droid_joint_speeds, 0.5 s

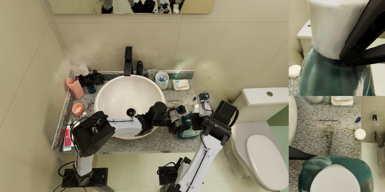R joints -36 49 56 -64 -24 -33, 209 -296 224, 65 4 -76, 7 -100 1, 41. L joints -59 109 61 30 25 7, 218 -258 159, 10 -95 -29, -99 -10 2, 70. Camera -144 -37 940, 55 -2 -84, -2 -100 1

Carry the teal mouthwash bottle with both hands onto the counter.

[-0.01, 0.01, 0.00, 0.00, -0.01, 0.01, 0.37, 0.00, 0.00, 0.00, 0.02, 0.01, 0.00, 0.00]
